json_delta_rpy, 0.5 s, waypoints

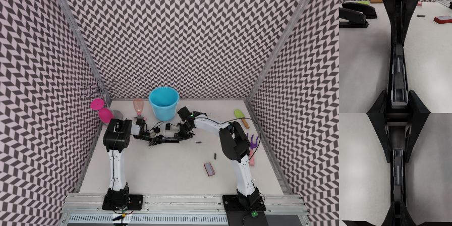R 362 31 52, -1 50 -87, 100 -1 -2, 9. L 365 115 12, -1 -92 -38, -100 0 2, 32. Camera -120 53 885, 64 2 -77, 1 -100 -2

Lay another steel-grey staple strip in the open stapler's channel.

{"right": {"position": {"x": 2.2, "y": 0.8, "z": -4.6}, "rotation": {"roll": -0.4, "pitch": 0.5, "yaw": 0.0}, "grip": 0.05}, "left": {"position": {"x": 0.0, "y": 0.1, "z": 0.0}, "rotation": {"roll": -0.1, "pitch": 0.0, "yaw": 0.0}, "grip": 0.20}}
